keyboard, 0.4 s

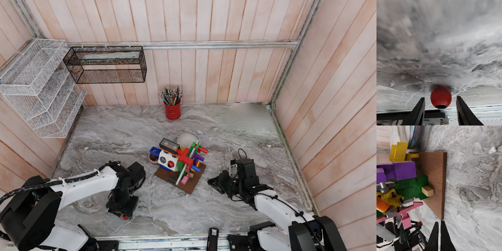R 91 799 347, -71 59 39, 52 81 -27, 1. L -254 834 227, -6 96 -27, 98 0 -20, 40. Camera 858, 0 77 63, 100 1 0

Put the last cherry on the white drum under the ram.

L> d1 w1 x5
